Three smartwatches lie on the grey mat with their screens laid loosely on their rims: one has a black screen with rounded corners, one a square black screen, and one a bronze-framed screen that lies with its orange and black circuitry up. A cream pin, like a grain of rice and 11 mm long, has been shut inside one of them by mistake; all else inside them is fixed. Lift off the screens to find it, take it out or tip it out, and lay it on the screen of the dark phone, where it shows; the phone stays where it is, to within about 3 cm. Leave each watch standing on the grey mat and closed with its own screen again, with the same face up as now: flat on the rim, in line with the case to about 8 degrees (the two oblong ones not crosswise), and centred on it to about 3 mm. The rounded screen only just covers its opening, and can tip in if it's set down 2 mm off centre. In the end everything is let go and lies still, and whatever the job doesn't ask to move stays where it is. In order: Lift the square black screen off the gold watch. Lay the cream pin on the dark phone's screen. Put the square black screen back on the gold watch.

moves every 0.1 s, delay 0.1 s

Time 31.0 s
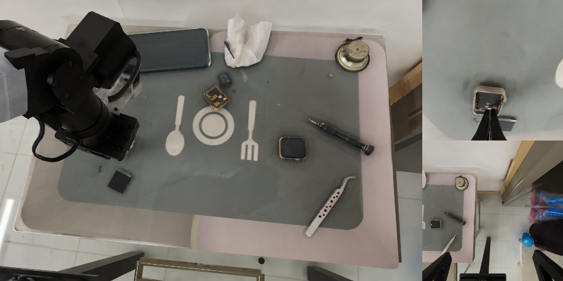C573 R598552280501589545600501495094 L457624283498600493595500468003

L504480512507499497500
L504481512507499497500
L505481513508499497500
L505481513508499497500
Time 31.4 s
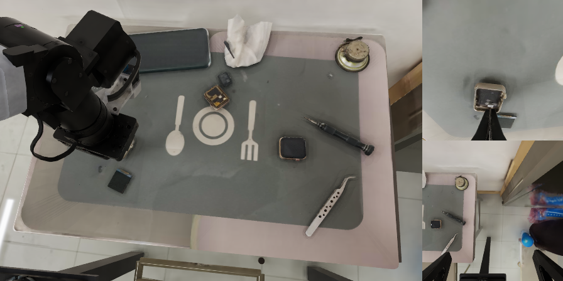C573 R598552280501589545600501495094 L457623283497600493595500468003

L504483513507499497500
L503489509505499498500
L500497504
hold
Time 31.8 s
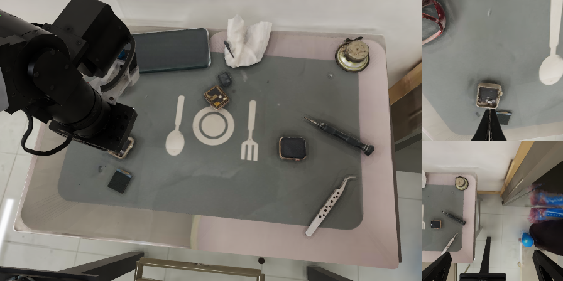C573 R598552280501589545600501495094 L459618286500600499595500468003

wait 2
L501495504503500499500
L502489508506500498500
L504485522511500496500
L507483535515501494500
L507487535513501495500
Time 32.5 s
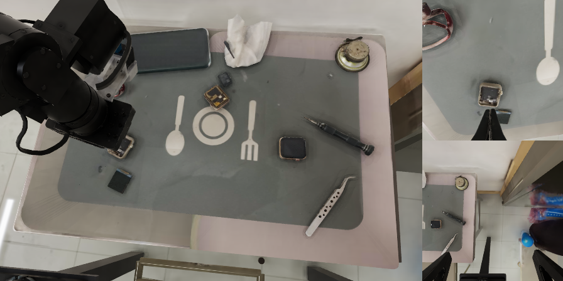C573 R598552280501589545600501495094 L459616288502600504595500468003

L508490541514501495500
L509493545514502495500
L510496549515502495500
L511500554515502495500
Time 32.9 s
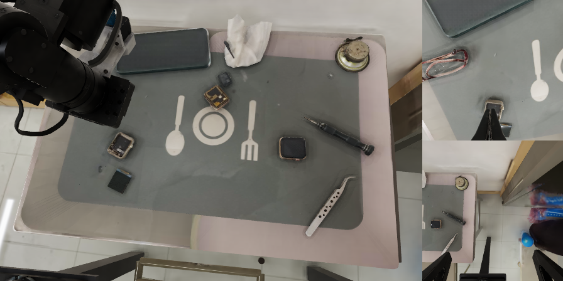C573 R598552280501589545600501495094 L461612298506598517595499469003

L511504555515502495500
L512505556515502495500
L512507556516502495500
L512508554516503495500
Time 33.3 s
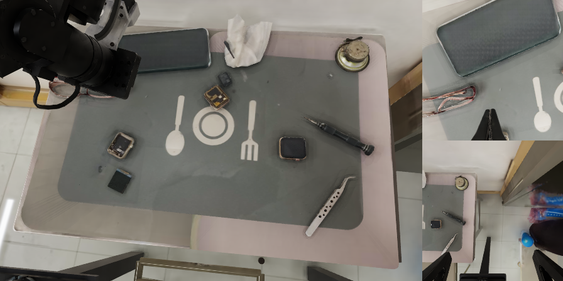C573 R598552280501589545600501495094 L463613312510595528595499468002

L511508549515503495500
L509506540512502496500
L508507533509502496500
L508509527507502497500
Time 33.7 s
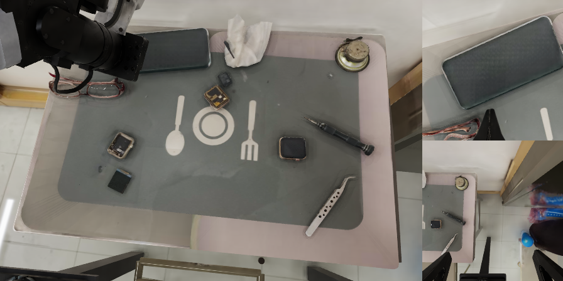C573 R598552280501589545600501495094 L465616322513592537595499468001

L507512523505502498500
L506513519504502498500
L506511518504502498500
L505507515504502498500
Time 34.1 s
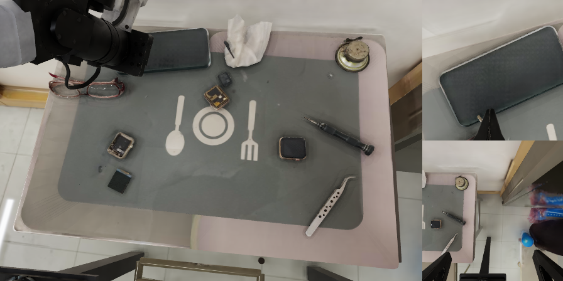C573 R598552280501589545600501495094 L466620326514591539594500467001

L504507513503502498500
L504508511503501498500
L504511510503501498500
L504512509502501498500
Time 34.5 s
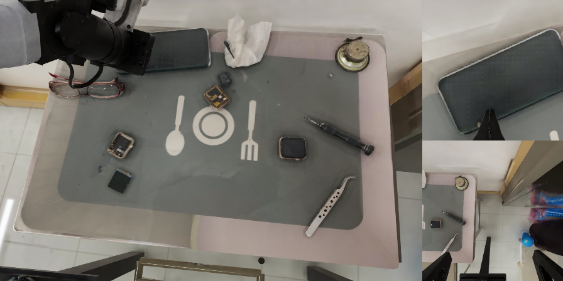C573 R598552280501589545600501495094 L466621327514590541594500467001

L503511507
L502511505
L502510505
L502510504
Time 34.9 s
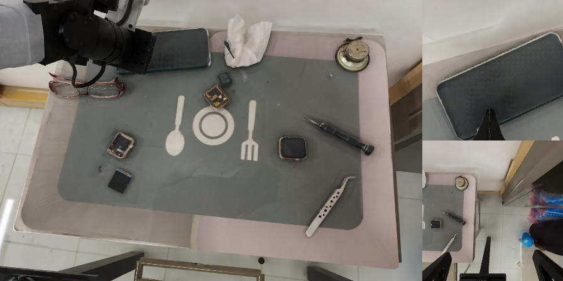C573 R598552280501589545600501495094 L467621328515590542594500467001

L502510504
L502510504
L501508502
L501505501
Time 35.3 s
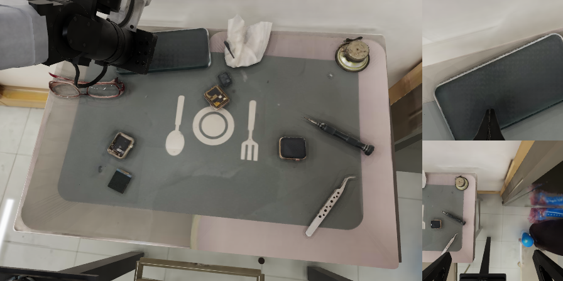C573 R598552280501589545600501495094 L467623329515589542594500467001

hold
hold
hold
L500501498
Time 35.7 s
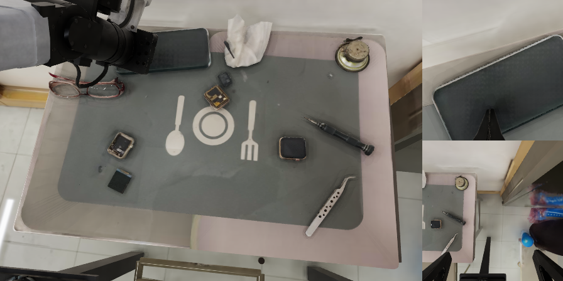C573 R598552280501589545600501495094 L467623330516589543594499467001

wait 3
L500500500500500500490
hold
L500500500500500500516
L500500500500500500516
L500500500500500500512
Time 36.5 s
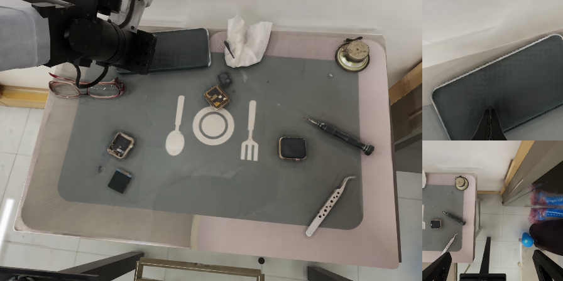C573 R598552280501589545600501495094 L467624330516589543594499466009

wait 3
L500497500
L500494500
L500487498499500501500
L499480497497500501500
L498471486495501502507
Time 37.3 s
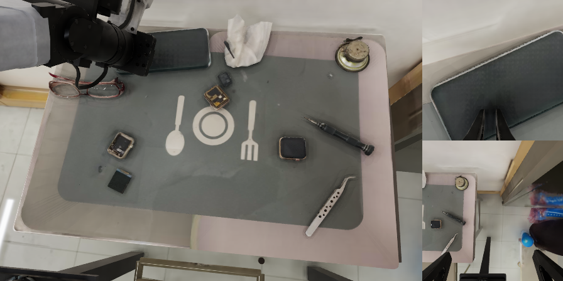C573 R598552280501589545600501495094 L466624329515590541594499466015

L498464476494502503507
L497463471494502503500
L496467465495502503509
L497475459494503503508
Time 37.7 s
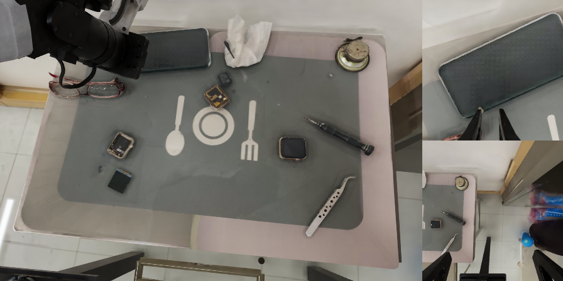C573 R598552280501589545600501495094 L464618322513593533594499466023

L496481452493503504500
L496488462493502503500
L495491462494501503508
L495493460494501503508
